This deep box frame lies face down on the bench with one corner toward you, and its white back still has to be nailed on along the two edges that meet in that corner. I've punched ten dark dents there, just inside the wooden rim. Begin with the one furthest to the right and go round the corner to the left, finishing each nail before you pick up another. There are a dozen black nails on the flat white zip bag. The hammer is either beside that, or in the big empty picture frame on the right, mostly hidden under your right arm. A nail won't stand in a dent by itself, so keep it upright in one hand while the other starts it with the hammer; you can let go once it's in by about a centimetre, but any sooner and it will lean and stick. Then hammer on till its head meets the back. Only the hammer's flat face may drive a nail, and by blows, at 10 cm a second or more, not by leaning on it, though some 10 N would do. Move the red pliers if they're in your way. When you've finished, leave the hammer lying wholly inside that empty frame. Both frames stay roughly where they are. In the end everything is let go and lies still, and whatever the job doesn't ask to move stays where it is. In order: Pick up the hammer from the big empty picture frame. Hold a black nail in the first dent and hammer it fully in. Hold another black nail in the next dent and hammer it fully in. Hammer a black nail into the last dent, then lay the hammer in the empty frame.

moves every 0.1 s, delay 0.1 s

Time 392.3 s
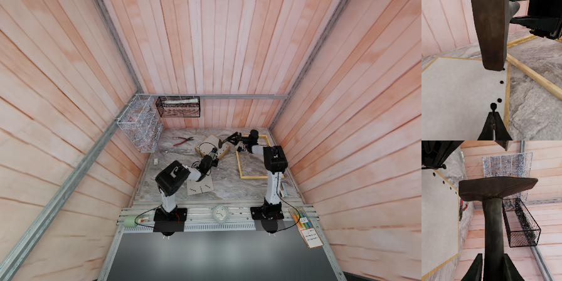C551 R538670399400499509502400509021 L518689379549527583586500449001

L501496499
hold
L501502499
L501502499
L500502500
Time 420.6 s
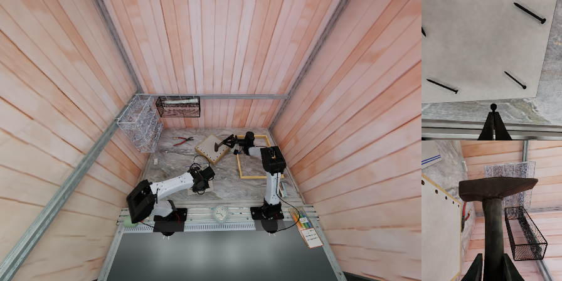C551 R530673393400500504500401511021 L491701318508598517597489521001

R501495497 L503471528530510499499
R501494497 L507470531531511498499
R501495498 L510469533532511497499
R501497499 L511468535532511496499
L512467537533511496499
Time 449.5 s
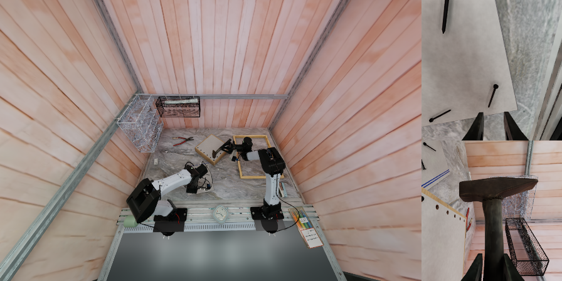C551 R525678383400500500500400504021 L475707317491600500494500400021

R500567505495502499490
R501563504497502499490
R501528503 L499505500
R501507503498502499490 L499511501
R501497503495502498490 L498515501
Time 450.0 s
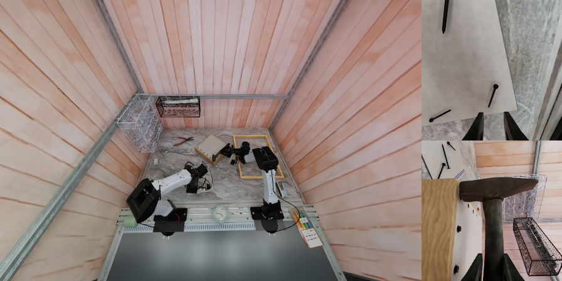C551 R525691383400499499501400505021 L475708317491600501494500400021

R501495503495502498490 L498515501
R501487503496503498490 L498514501
R501483503497503499490 L499514501
R501484503497502499490 L499514500
R501487503496502499490 L498514500
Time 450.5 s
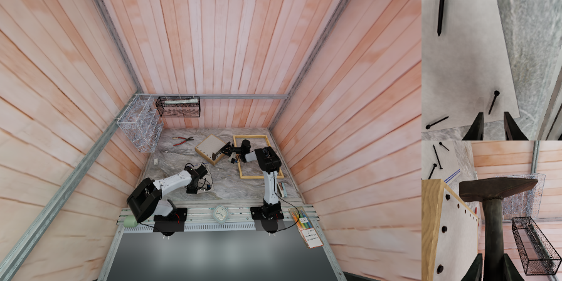C551 R525685384400500500500400506021 L475710317492600501494501400021

R501492503496502499490 L499512500
R501494503496502499490 L498511500
R501494503497502499490 L498511500
R501494503497502499490 L498511500
R501493504497502499490 L498511500
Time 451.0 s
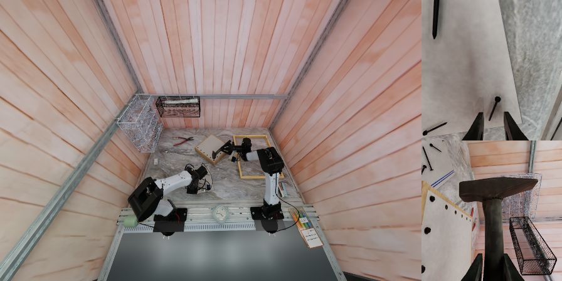C551 R525680383400501500499400507021 L475712317492600502494501400021

R500493504 L497510499
R500496504 L497509499
R500498504 L497508499
R500500504 L497508499
R500500504 L497508499
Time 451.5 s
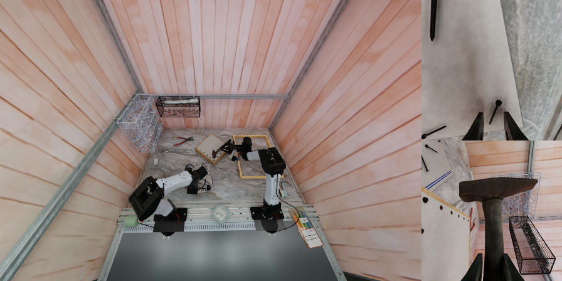C551 R526678383400501501499400509021 L475713317492600502494501400021

R500500504 L497506499
R500500504 L499503500
R500499504 L499503500
R500499503 L499503500
R500498503 L499502500
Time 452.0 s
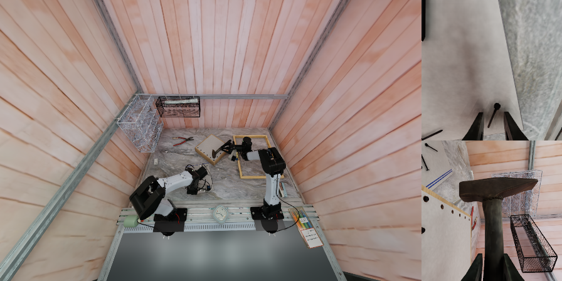C551 R526679384400502502498401510021 L475714317492600501494500400021

R500498502 L499502500
R500498502 L499502500
R500498501 L499502500
L499502500
L499502500
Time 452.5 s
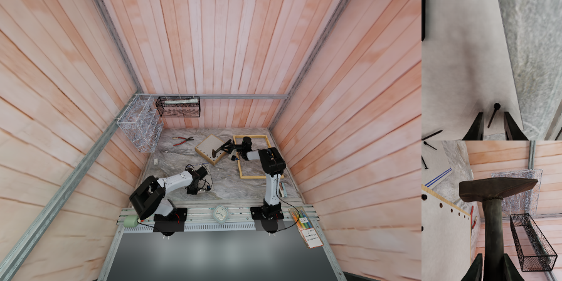C551 R526679384400502502499401510021 L475714317492600501494500400021

L499502500
L499503500500500501478
L499502500500500501478
L499502500500500501491
L498502501
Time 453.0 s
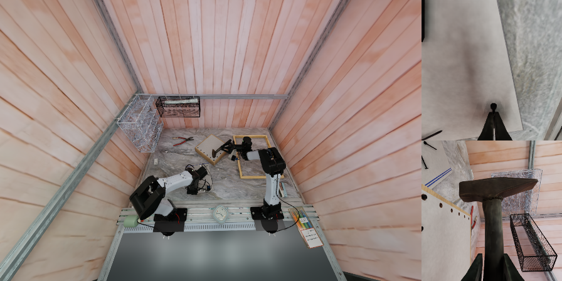C551 R526679384400502502499401510021 L475714317492600500494500400001

L498501501
L498502501
R499491512500503501490 L499490500
R498484523500506502490 L499478500
R498478534499508503490 L499469501504496494499
R499480540497510503490 L501462502508492487499
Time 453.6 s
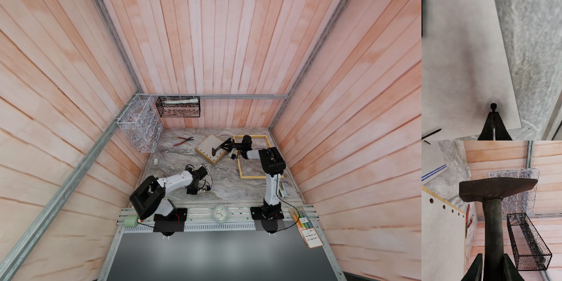C551 R525672389400500504501400505021 L475712317492600500494499400001

R500493530494508502490 L503459504511489482499
R500508519492506500490 L505462503510488480499
R499522510490504499490 L506470504508487480499
R499525507490503499490 L508474508507487480499
R499524507491503499490 L511475512508487479499
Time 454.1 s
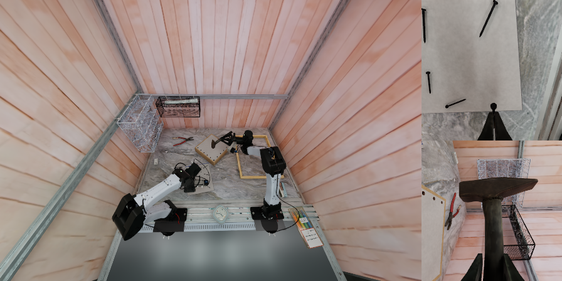C551 R525665395400497509503400502021 L475700320514598515510513401001

R499523507491503499490 L515475518510487477499
R499520505493502499490 L518475522512487475499
R500513503495502499490 L520474525513487475499
R500505500 L522473527514487474499
R501501498 L523472529515487473499
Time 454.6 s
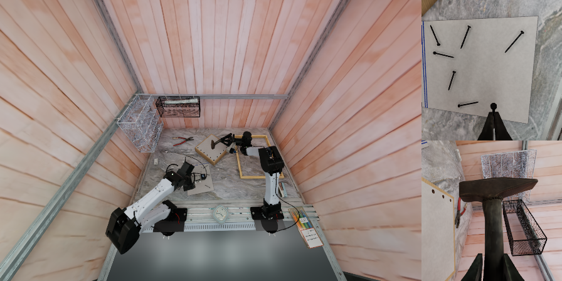C551 R525671397401499513503401510021 L478695326532591528529519406001

R500500497 L523470531515487473499
R501500497 L523467532516487472499
R500499497 L524464534517487472499
R500498498 L523463534518486471499
R500497498 L523461534518486471499
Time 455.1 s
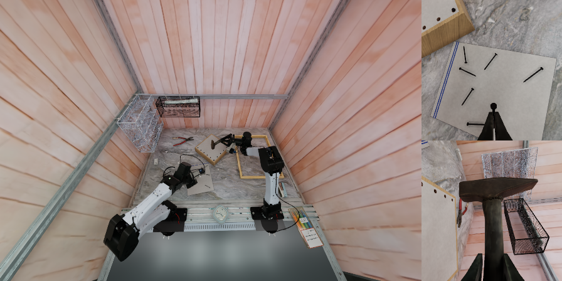C551 R525672397401499513502401511021 L483692334546577545549520415001

R500497498 L522458535519486470499
R500497498 L522456537520486470499
R500497498 L522454537521486470499
R500497499 L521453538522485470499
R500496499 L521453538522485470499
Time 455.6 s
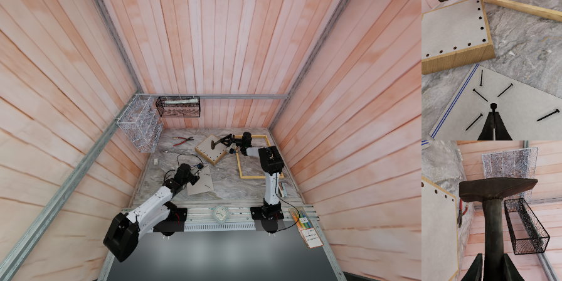C551 R525672397401499513502401512021 L488689343554557562567515427001

R500496500 L520452538522485469499
R500496500 L518449539523484469499
R500496500 L518446539525484468499
R500497500 L517443538526484467499
R500496500 L516442536523488472499
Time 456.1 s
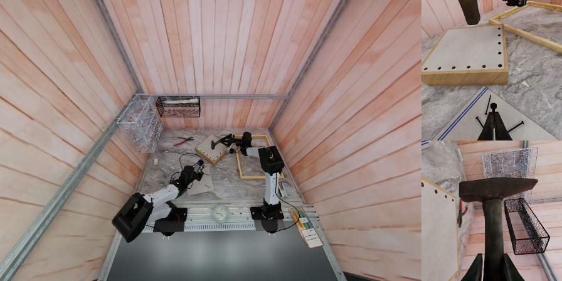C551 R525672397401499513502401512021 L494691354552538576581507441001

R500497500 L515439535520491477499
R500497500 L516437534518495481499
R500497500 L518440536516497485499
R500497500 L518449534514498488499
R500497500 L516457532511498490499
